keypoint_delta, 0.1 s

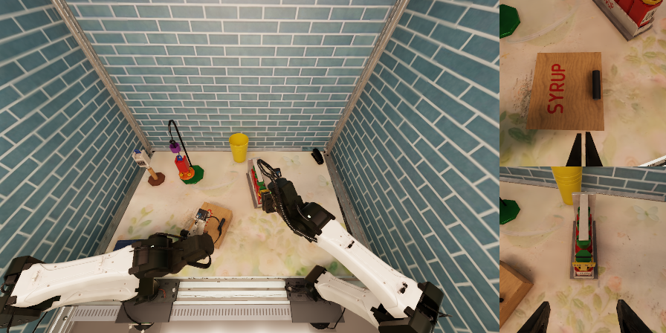R 89 568 341, -18 64 75, 98 2 21, 66. L -160 639 213, 18 75 63, 95 4 -32, 4. Camera 801, 1 77 64, 100 -1 0

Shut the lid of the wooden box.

R501502500502501499493502498 L500500500504500499496500501
